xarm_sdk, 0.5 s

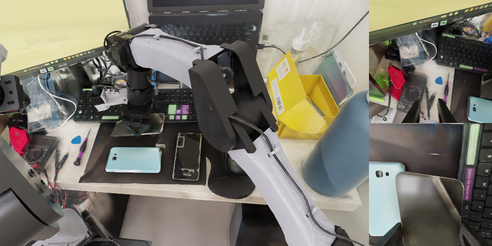R 322 187 66, -4 21 -98, 100 9 -2, 72. L 250 410 206, 61 15 -78, 26 -97 2, 24. Camera -85 -4 561, 63 10 -77, 10 -99 -5
right.set_servo_cartesian([322.0, 186.9, 66.0, -178.8, -12.3, 94.8])
right.set_gripper_position(669)
left.set_servo_cartesian([250.4, 409.6, 206.0, 178.8, -39.2, 15.6])
left.set_gripper_position(224)

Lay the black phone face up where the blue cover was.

right.set_servo_cartesian([321.0, 207.0, 55.0, -180.0, -12.2, 93.6])
right.set_gripper_position(287)
left.set_servo_cartesian([250.4, 409.6, 206.0, 178.9, -39.2, 15.6])
